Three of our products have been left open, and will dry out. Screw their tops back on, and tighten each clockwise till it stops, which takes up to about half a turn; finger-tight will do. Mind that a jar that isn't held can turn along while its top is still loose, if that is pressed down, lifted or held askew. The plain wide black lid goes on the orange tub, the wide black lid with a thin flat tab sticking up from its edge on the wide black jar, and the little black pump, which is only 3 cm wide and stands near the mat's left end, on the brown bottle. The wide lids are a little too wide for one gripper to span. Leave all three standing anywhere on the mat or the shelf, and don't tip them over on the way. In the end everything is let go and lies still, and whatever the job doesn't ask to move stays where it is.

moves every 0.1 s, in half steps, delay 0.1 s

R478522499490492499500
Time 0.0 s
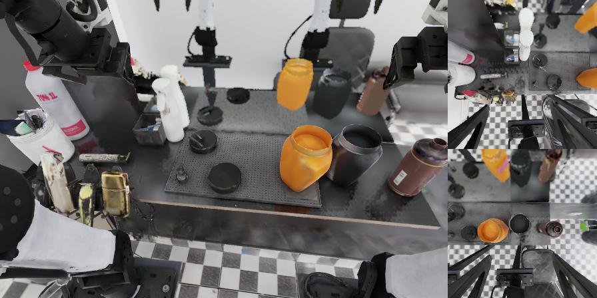C546 R579558339506589546599499487092 L445557351506589546599499489092

R456542499478482497500
R462538498480484497500
R462542498478484497500
R456548497476482495500
R462540498480486495500
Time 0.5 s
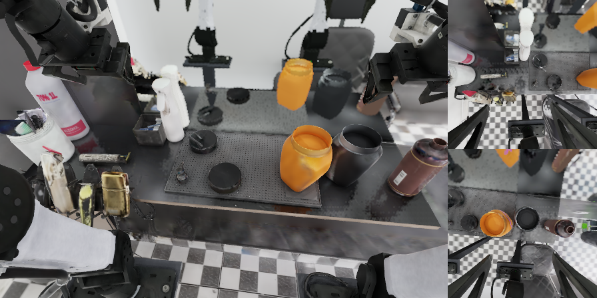C546 R571565338501594535600499499092 L445557351506589546599499489092

R460544498478486495500
R456548497476484495500
R464540496480486495500
R462544498478484495500
R454548497476482495500
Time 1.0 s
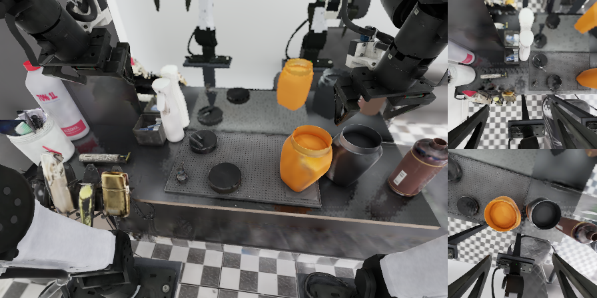C546 R561575338499598518599498514092 L445557351506589546599499489092

R462540498478486495500
R466542498480488495500
R468538498482488495500
R466538496482486495500
R474530498486490497500
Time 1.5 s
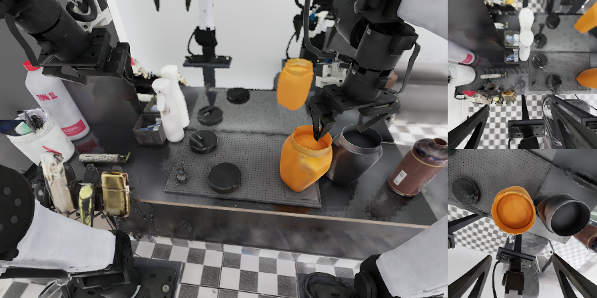C546 R553583337499600504597500526092 L445557351506589546599499489092

R486528499492496496500
R494526498
R496526502
R496522504
R496518504
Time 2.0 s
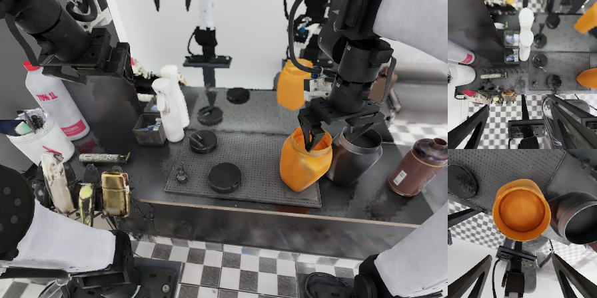C546 R551590336500600498596501529092 L445557351506589546599499489092

R498516504502500498500
R498516504
R498514504
R498508504
R498500504
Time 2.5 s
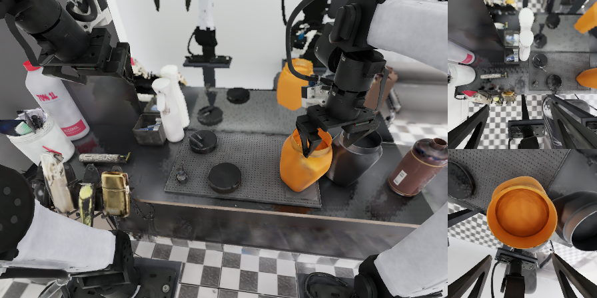C546 R551593336500600497596501529092 L445557351506589546599499489092

R498496506
R498496506
R498496506
R498496506
R498496504
R498496504
R500496502
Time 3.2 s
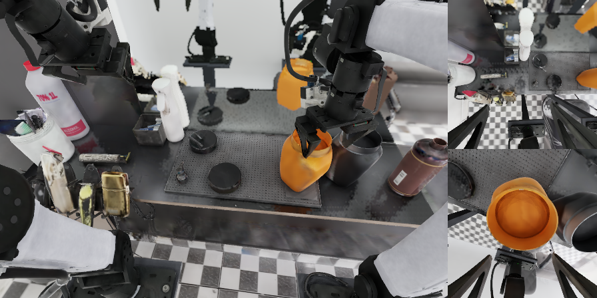C546 R550593336501600498596500529092 L445557351506589546599499489092

hold
hold
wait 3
R498504506
R497512512
R495518514
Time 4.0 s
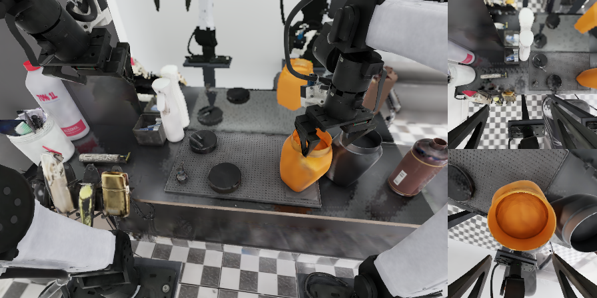C546 R550593337501600500596499529092 L445557351506589546599499489092

R495524512
R493526518492498500500
R491526523490498499500
R493520520492500498500
R491508525
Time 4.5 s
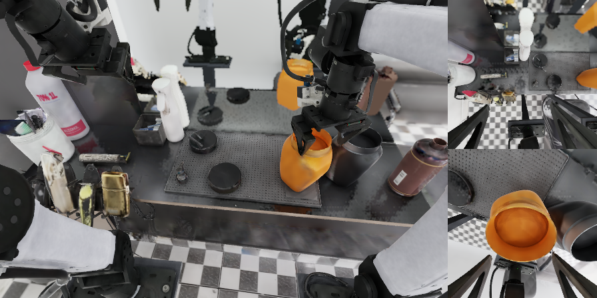C546 R549596340501600499596499529092 L445557351506589546599499489092

R492502527
R492502529
R493506522
R493506520
R493506522
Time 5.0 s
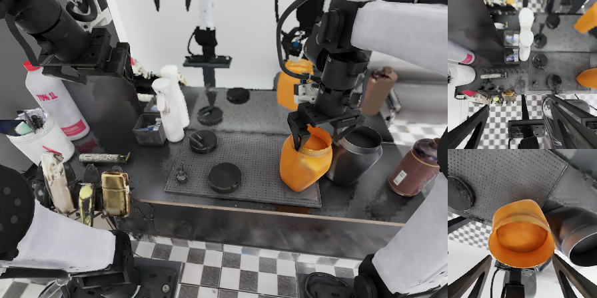C546 R548596344501600499596499529092 L445557351506589546599499489092

R494504526
R495506520
R497506512
R496506508
R496506508
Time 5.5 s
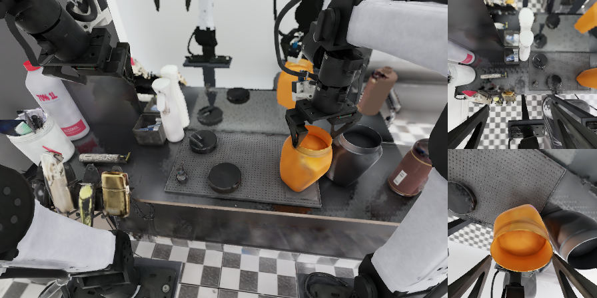C546 R548596346501600500596499529092 L445557351506589546599499489092

R498506508
R498506506
R498506504496498500494
R500502502498498500494
R500500500498498500489
R500500500498498500489
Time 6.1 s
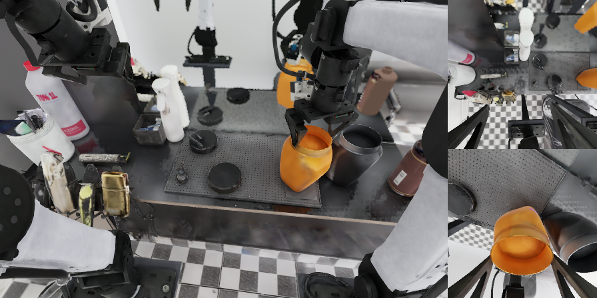C546 R547597347501600499596499529086 L445557351506589546599499489092

R500500500500500500494
R500500500500500500494
R500500498500500500494
R500500498500500500504
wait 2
R500494498
R500486498
R498486502500514500500
R498486504502528502500
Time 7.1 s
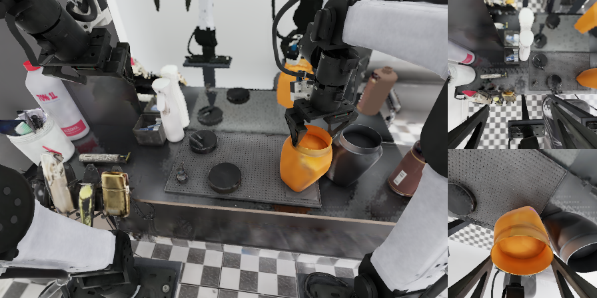C546 R547596347501600498596499529086 L445557351506589546599499489092

R496488508502540502500
R495488510504548502500
R493488514504552502500
R493488518504554500500
R493488522504556500500
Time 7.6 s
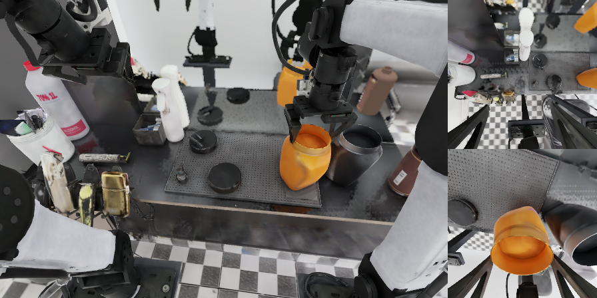C546 R547596348501600497600499507086 L445557351506589546599499489092

R493488524504556500500
R494488526506556500500
R494488526506556500500
R496488526506556500500
R496490526506556500500
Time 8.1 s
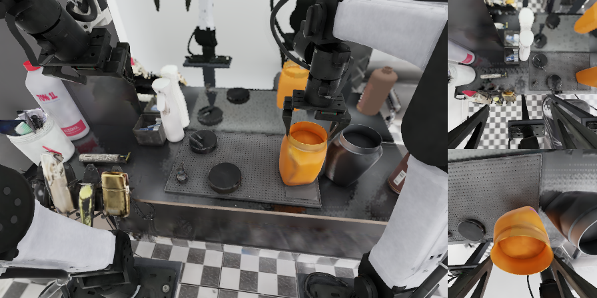C546 R545596352501600495596498473086 L445557351506589546599499489092

R497494522506542500500
R499498516506526500500
R501500512506516498500
R503504512506510498500
R503504512506508498500
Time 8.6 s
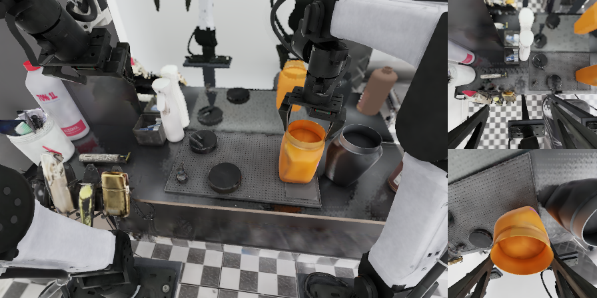C546 R545596353500600495591498459086 L445557351506589546599499489092

R503504512506506498500
R505504510504504498514
R504504508504504498506
R504504508
R504504506
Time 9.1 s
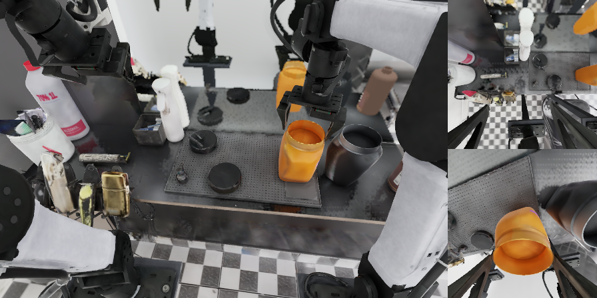C546 R545596354500600497590498457091 L445557351506589546599499489092

R504504502
R502504500
R502504498
R502504496
R502504496
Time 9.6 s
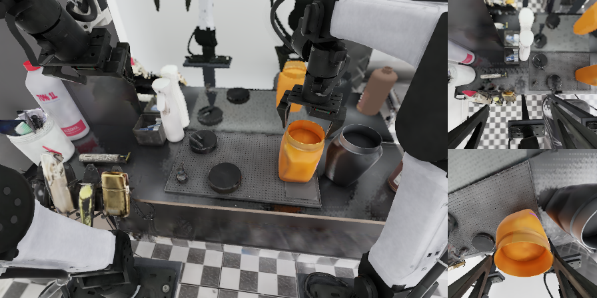C546 R545597355501600498590498456091 L445557351506589546599499489092

hold
hold
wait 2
R492468500502500500494 L482508505514502497500
R484440499502498500494 L465514512528504496500
R482438505504498502489 L472514506526508496500
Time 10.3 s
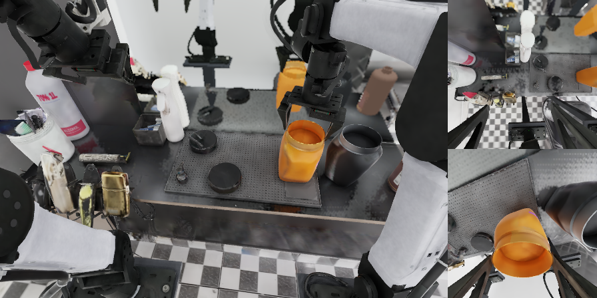C546 R545595354501600496590497456087 L442558353505586550600499490092

R453456513510496503489 L484508501524514495500
R430478506508496502489 L486508507526516494500
R412484501506496502489 L482512509530514492500
R434486504504500502489 L494508504522514493500
R438498504504500502491 L496506504522516493500
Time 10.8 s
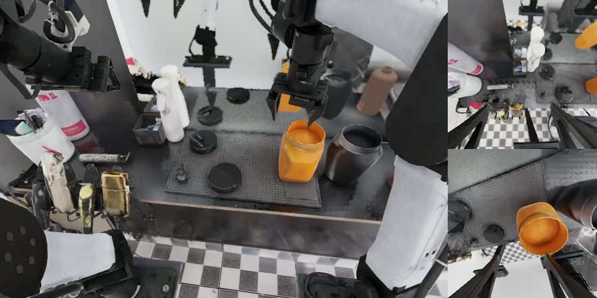C546 R534588354500600502592501460066 L434561354507576564599500490092

R430508504 L490504509528516494500
R414514499502496500500 L482510509532516494500
R434510506 L496506504524516495500
R438516506502498500500 L498504506524516493500
R434522508 L492502508528516492500
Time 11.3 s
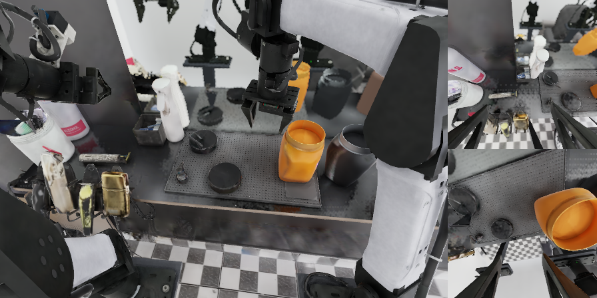C546 R521591353500600501593500463060 L429564356511565575599499486092

R420534505504496502500 L484506509532514492500
R438526502 L496504504524514493500
R442528499500498500500 L512498499514514495500
R438536498498496498500 L516492499510512497500
R424546498498494498500 L512490501508510500500
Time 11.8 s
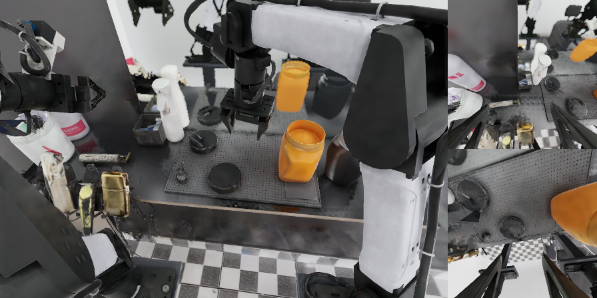C546 R508596352499600503594502466060 L425566357515555582599498483092

R438532500 L510492499506508500500
R438526502502498502500 L508494500506506500500
R430524506504496504500 L506494500506506500500
R418532503502494504500 L506496500
R436530500 L504496500
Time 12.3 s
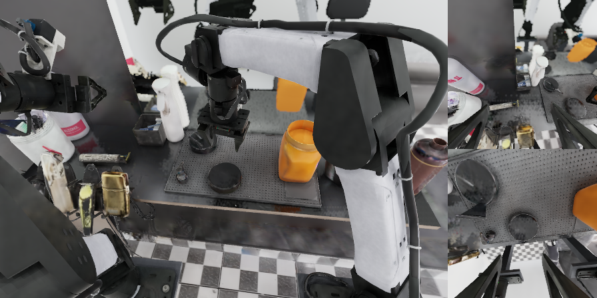C546 R495604351499600502595501470060 L426566357517553583598498480092

R436530500500496500500 L504498500
R428528502500496502500
R418534501502494504500
R436532496
R444526497500496502500
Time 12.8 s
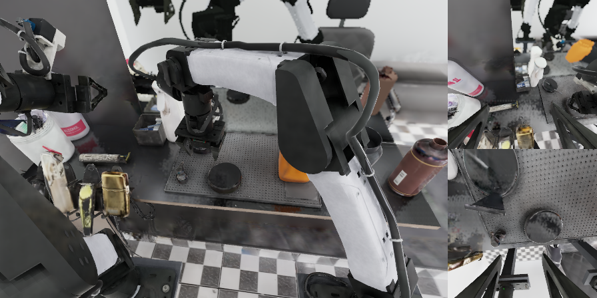C546 R482612350500600501597501474060 L426565357519552583598499479092

R448518501
R450518501
R458520496498496500500
R466516496
R470512498
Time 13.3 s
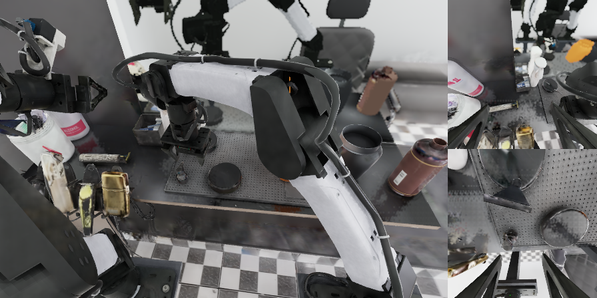C546 R473616351498600503597503476060 L426565357519552583598499479092

R476510495
R476510493
R476512493
R476512493498496500500
R482512493
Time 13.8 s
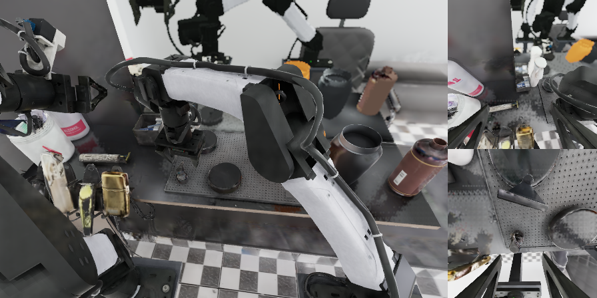C546 R470618351498600503597503476060 L426565357519552583598499479092

R488508495
R490504495
R490504495
R490504497
R490506495
R494506494
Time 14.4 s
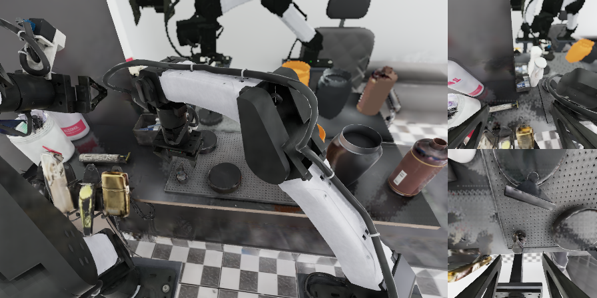C546 R469618350498600503597503477060 L426565357519552583598499479092

R496502496
hold
hold
hold
hold
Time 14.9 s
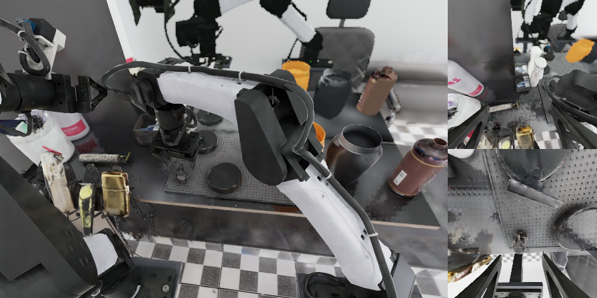C546 R468619350498600502597503478060 L426565357519552583598499479092

hold
R498504498500484500500
R496508498500470498500
R494512498502456498500
R492516498502450498500
R492514496502446498500
R492514498502446498500
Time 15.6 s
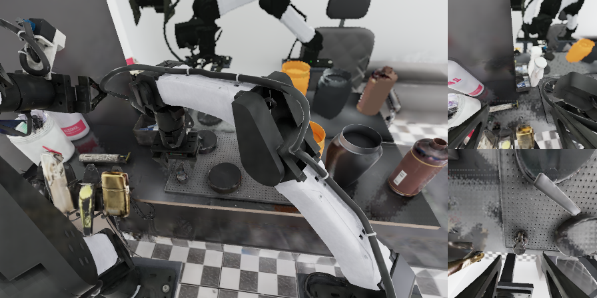C546 R467620349498600501600502497060 L426565357518552583598499479092

R492524500502456498500
R494530502500468498500
R494532502500480498500
R496524500500488498500
R498522500500494498500
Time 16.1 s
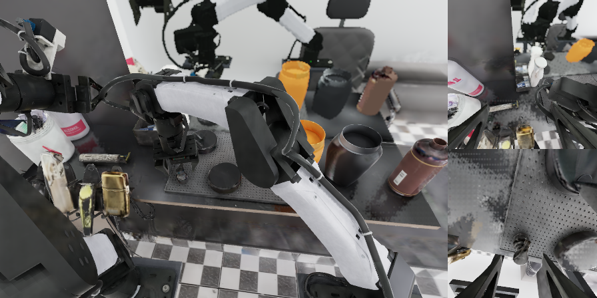C546 R467625349500600500598500518060 L426565357518552583598499479092

R498520500
R498522502500496498500
R502528500498498496500
R502530498496498496500
R500524500
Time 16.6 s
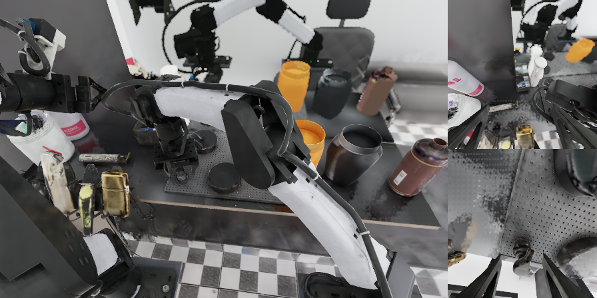C546 R466629349501600499598499520060 L426565357518552583598499479092

R498514502
R498506502
R498502502502498500494
R498502502502498500494
R498502502502498500489
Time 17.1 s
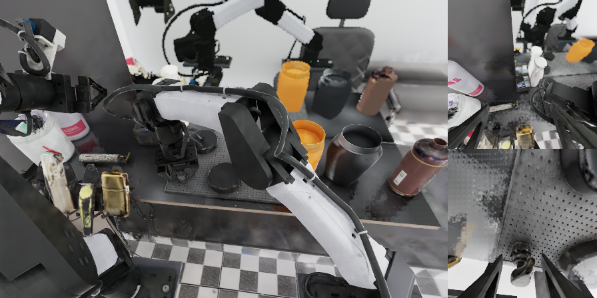C546 R467631348503600498598498520055 L426565357518552583598499479092

R498502502502500500489
R498502502502500500489
R498502502500500500489
R498502502500500500489
R500502504500500500489
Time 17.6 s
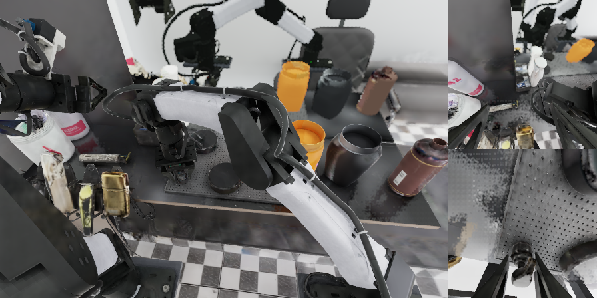C546 R466631348503600498598498520033 L426565357518552583598499479092

R500500502500500500489
R500500502500500500494
R500500502500500500494
R500500502500500500494
R502500502500500500504
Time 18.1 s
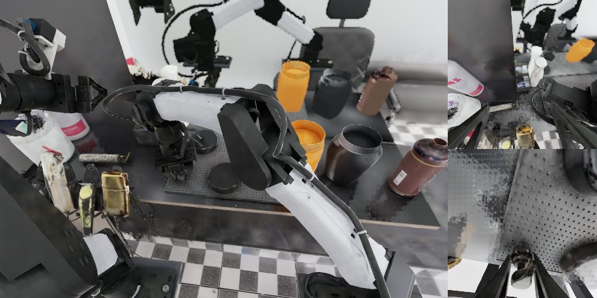C546 R466631349502600498598498521032 L426565357518552583598499479092

hold
hold
R506470494502498502500 L510512491506508500460
R511442487506496504500 L521522483512516501460
R515414483508494506500 L533532476516524501478
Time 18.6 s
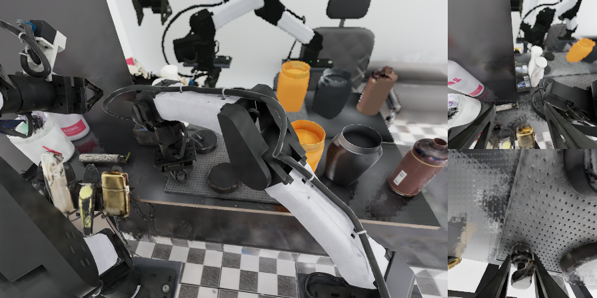C546 R467631348503600498598498521032 L427568356519551584598499478053

R511414485508494506500 L529516482514522501500
R507402476514482505500 L535518480518530501500
R512404459518472501500 L543526475522536503500
R514418457516472499500 L541524476520534503500
R534416466516472499500 L547518475524534503500
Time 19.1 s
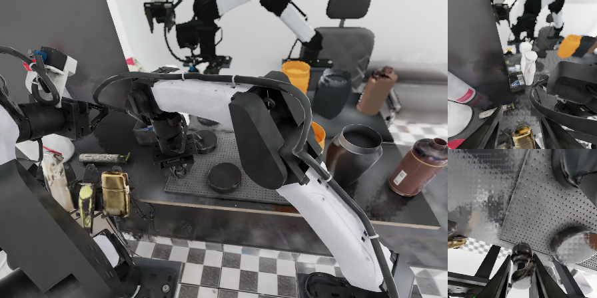C546 R468620344502600503595497530032 L431574352530545584594502466050

R557420475514474499500 L549514475526534504500
R567424480516474499500 L553518473526534502500
R574426492514480503500 L562514472526536502500
R582436499512484503500 L572510470526534500500
R592444505510488501500 L580508467526534500500
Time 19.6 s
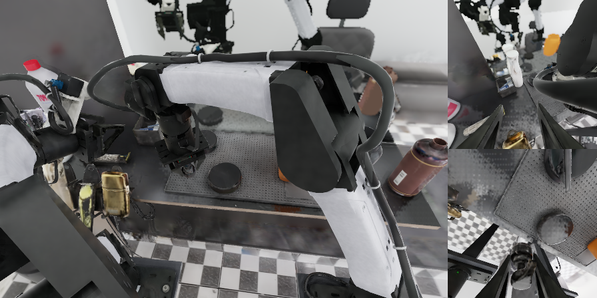C546 R478608337502600509589494546032 L441581347545534582586509449050

R570458506508492502500 L561500476518526499500
R568458504508492502500 L567496480514524495500
R574460502508490502500 L577494479512522493500
R590456503508492502500 L593500473505522488500
R568458504508494504500 L565500478499514486500
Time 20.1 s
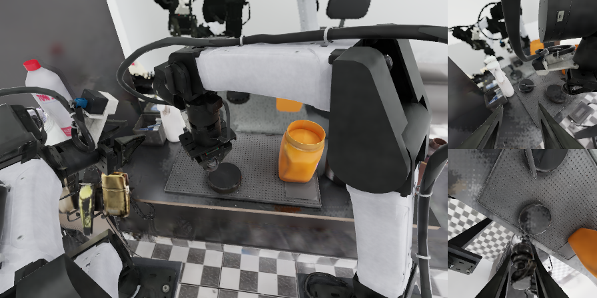C546 R493604338502599511586492550032 L456580342558524578575523438050

R568458502508492504500 L559502485491506484500
R576464498506490502500 L563502486489504487500
R590462499506490502500 L577498483489504487500
R566464498506492504500 L546504493485496487500
R566464494506490504500 L542506500483490489500
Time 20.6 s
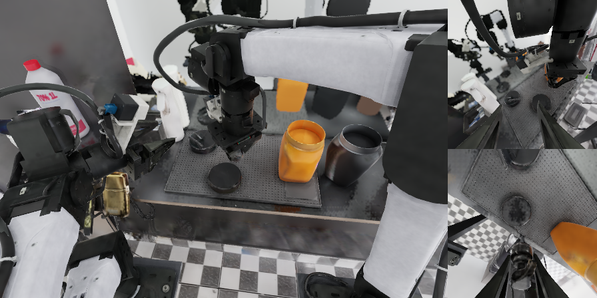C546 R507597340501599515584492553032 L472578337568520571568521430050

R576468490504490502500 L550502499487490491500
R592466491504490500500 L564496496492494492500
R567470488504492502500 L532502506490486493500
R563472486504490502500 L531504510490482495500
R571474484502488502500 L545502507492486494500
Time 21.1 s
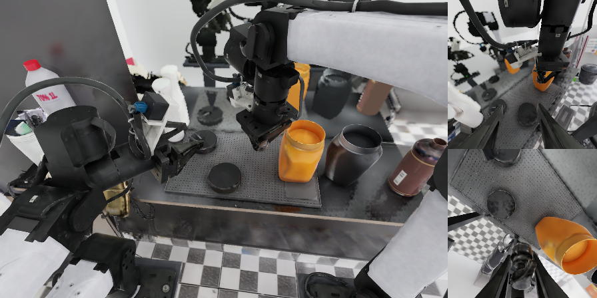C546 R518593341500598518582490556032 L484577334572519567565516426050

R589470485502490502500 L562498502494490494500
R563474484502490502500 L533508512490484499500
R561474482502488502500 L533512516490482501500
R567476482500488502500 L545504511494486498500
R583472483500488502500 L566500502496492496500
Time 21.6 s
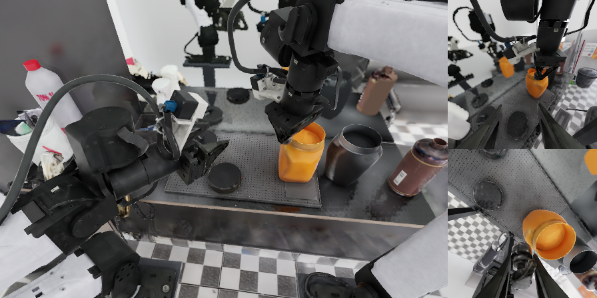C546 R532588342501598519580488558032 L497575331574517564563514424050

R557476483502488504500 L541504508496488498500
R555476483502486504500 L541506510496488498500
R561474482502486504500 L552500507498492496500
R577468483504486504500 L572508500496496498500
R551468487506486504500 L548506501496496500500
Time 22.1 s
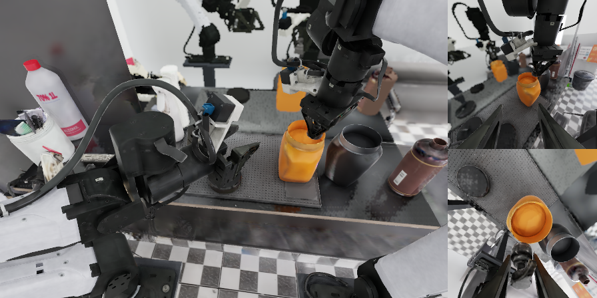C546 R550585342501598518578488561032 L513577329576517562561511422050

R549464489508484506500 L548500503498494496500
R556462493508484506500 L560492502500496492500
R574458492508486506500 L576498498500500492500
R546464493510486503500 L554506501
R546472493508482504500 L554508501498498496500
